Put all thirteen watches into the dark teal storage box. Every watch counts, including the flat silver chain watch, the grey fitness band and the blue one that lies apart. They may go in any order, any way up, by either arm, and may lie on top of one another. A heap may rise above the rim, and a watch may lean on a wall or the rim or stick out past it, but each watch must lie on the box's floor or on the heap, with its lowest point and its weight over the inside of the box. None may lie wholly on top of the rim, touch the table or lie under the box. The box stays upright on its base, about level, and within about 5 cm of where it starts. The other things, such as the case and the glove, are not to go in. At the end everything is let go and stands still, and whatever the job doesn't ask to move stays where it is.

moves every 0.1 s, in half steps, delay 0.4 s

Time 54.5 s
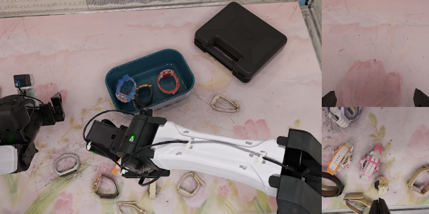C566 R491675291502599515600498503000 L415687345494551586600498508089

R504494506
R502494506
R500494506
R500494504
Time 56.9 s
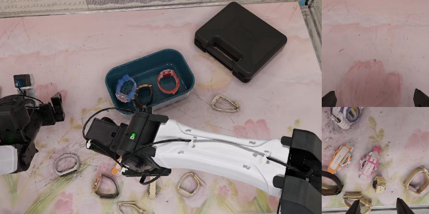C566 R491673292502599516600497505041 L415687345494551586600498508089

R490536459502510508500
R494556440502512506500
R497576452502512504500
R495584476502512504500
R500578498502510502500
R504572504500506498500
R510562505498504494500
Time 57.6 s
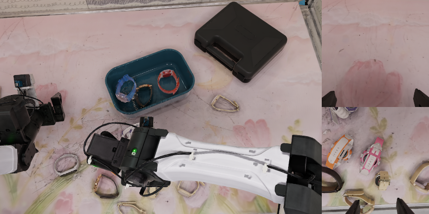C566 R491677286500599517600500502041 L415687345494551586600498508089

R518560501499502488500
R518548499499502488500
R518538499499502490500
R516532499499502490500
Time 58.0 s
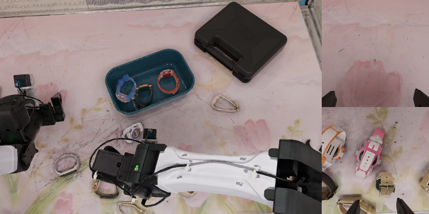C566 R490686284498598517600502499041 L415687345494551586600498508089

R516532499499502490500
R516530499499502490500
R516530499499500490500
R516526499499500490500
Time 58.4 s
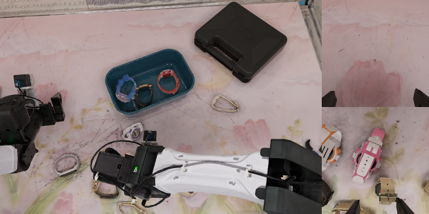C566 R491689284499599517600501499041 L415687345494551586600498508089

R512516499498500494500
R504506500
hold
hold
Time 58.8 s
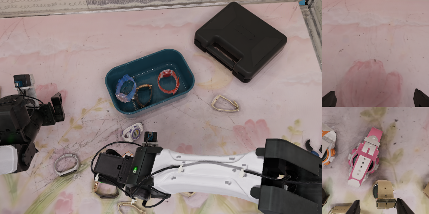C566 R492691284502599517600499499041 L415687345494551586600498508089

hold
R500500498500500500495
R500500500500500500495
R500500500500500500492
R500500500500500500492
R500500498500500500492
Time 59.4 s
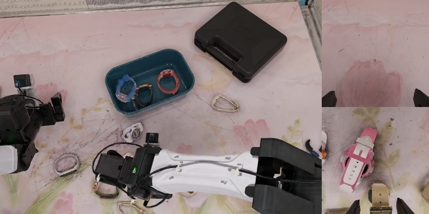C566 R493692284503599516600497498041 L415687345494551586600498508089

R500500500500500500492
R500500500500500500492
R500500500500500500492
R500500500500500500492
